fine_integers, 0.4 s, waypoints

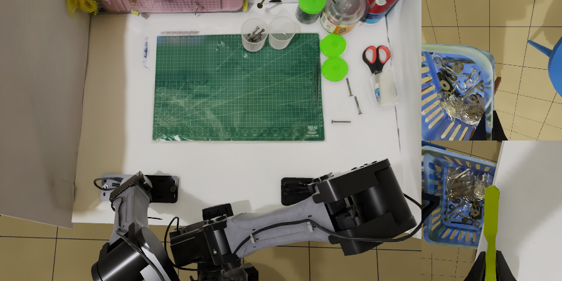R -79 22 21, 7 8 -99, 97 23 9, 13. L -181 41 -69, 31 0 -95, -95 0 -31, 3. Camera -13 -8 844, 16 7 -98, 2 -100 -6
-7882,2220,2068,19369,24604,1699,1280,-18061,4126,-6864,-20575,20486,-3225,342

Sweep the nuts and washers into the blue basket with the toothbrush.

-7927,1926,3459,20349,25538,-870,0,-18062,4121,-6859,-20582,20476,-3220,0
